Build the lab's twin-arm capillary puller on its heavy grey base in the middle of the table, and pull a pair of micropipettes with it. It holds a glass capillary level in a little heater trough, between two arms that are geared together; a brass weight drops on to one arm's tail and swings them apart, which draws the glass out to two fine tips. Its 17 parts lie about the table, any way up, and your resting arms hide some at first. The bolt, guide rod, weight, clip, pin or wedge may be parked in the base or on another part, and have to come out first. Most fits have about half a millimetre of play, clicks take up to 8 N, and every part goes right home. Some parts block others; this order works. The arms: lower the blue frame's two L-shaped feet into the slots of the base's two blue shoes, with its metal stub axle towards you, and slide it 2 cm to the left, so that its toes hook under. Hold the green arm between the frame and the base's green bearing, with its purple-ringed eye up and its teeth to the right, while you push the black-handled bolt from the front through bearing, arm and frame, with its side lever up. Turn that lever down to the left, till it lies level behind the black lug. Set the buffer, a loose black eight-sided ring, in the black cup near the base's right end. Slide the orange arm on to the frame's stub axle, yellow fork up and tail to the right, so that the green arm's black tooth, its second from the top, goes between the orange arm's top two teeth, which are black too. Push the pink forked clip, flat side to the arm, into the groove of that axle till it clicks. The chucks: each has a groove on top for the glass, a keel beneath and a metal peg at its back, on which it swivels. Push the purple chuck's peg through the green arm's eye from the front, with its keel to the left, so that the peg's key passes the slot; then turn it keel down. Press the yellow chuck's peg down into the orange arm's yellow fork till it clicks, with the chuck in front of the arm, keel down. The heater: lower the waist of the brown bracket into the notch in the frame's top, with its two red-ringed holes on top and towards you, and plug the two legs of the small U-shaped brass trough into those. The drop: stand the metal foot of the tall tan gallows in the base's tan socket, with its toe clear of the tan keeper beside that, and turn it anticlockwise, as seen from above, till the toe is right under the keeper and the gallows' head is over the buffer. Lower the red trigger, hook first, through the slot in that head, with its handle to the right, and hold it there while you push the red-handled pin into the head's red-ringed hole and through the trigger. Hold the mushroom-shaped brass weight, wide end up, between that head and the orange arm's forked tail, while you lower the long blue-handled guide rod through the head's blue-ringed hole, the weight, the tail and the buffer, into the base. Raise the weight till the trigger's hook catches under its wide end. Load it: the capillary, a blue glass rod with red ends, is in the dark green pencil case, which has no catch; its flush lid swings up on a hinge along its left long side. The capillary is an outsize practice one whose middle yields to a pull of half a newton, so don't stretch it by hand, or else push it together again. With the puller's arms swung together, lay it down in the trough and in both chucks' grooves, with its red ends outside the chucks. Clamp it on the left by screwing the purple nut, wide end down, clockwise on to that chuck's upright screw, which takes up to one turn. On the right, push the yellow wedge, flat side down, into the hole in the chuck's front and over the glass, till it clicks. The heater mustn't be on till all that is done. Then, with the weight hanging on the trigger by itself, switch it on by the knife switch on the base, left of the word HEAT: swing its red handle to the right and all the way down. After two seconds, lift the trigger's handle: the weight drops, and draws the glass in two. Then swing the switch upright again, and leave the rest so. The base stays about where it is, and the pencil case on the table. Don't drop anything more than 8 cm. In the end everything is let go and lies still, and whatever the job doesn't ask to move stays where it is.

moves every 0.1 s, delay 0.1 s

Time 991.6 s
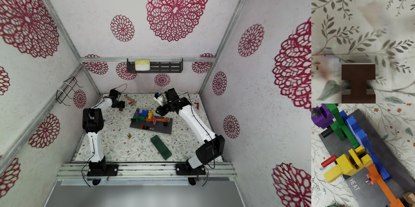C550 R501657361447577535567514573037 L411712415503589546600500493067

L498506518505499500500
L498506517505499500500
L499509514503500500500
L499510511
